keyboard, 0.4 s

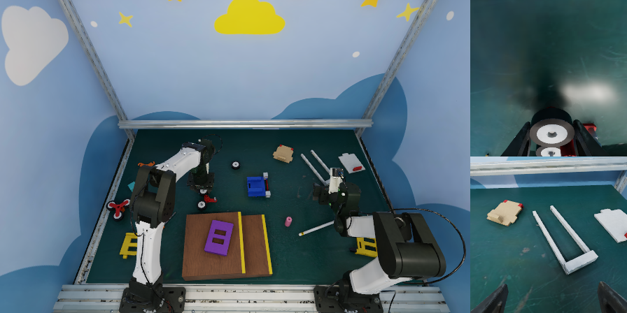R 350 814 509, 0 45 89, 100 1 -1, 92. L -141 863 517, 0 100 -1, 100 0 -6, 41. Camera 892, -1 78 63, 100 1 0

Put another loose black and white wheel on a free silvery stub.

L> f8 x41
